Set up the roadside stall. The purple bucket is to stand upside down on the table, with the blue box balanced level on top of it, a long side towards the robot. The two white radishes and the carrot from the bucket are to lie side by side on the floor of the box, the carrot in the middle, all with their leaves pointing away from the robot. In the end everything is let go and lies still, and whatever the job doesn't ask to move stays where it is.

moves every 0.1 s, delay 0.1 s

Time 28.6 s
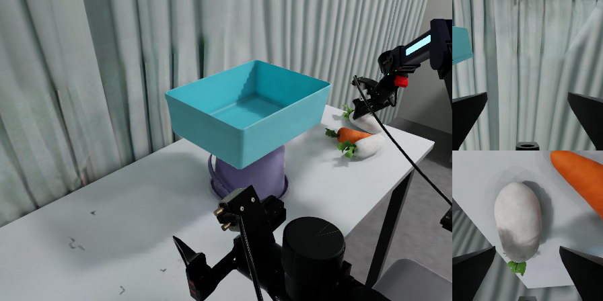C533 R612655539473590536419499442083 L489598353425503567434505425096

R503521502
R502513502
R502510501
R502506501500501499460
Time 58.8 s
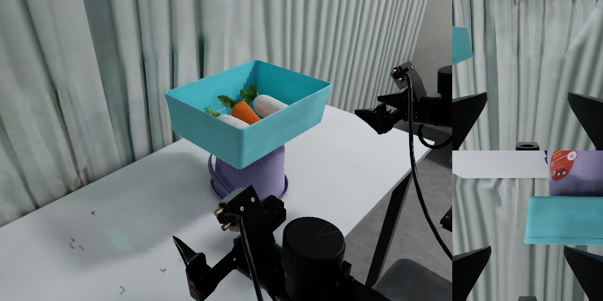C533 R578599446434521572427504432095 L489598353425503567434505425096

R507499492509498508500
R501500496503498502500
R498500498
R498499498
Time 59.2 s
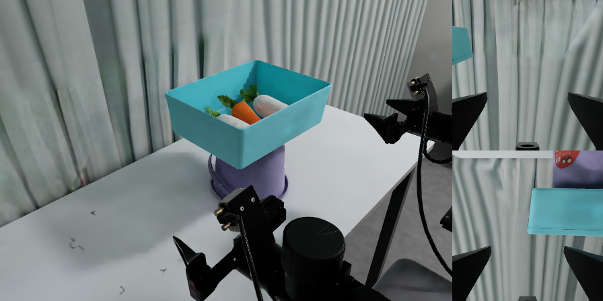C533 R581599444432507573427504432095 L489598353425503567434505425096

R499499498
R499499498
hold
hold
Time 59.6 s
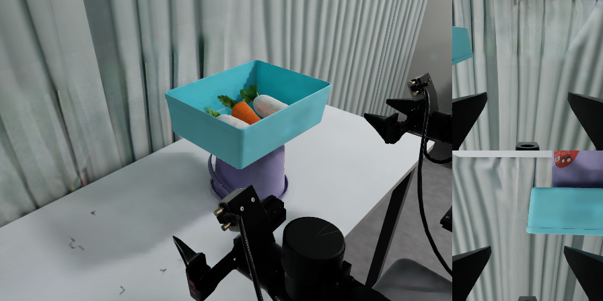C533 R581599444432507573427504432095 L489598353425503567434505425096

hold
hold
hold
hold
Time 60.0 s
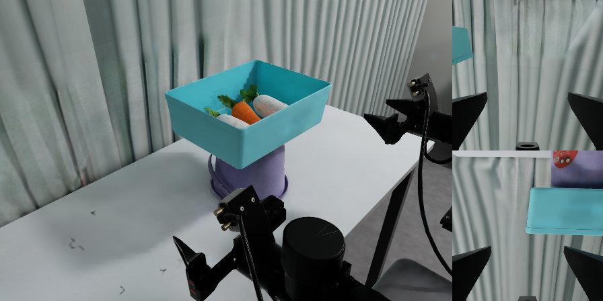C533 R581599444431507573428504431095 L489598353425503567434505425096

hold
hold
hold
hold
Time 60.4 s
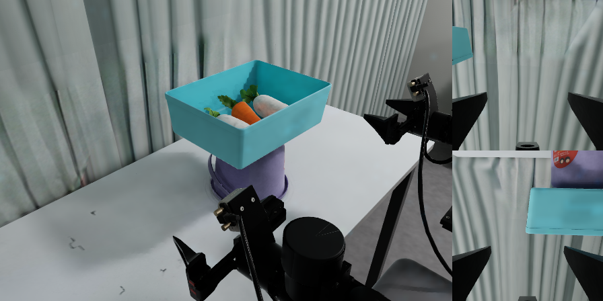C533 R581599444431507572428504431095 L489598353425503567434505425096

hold
hold
hold
hold
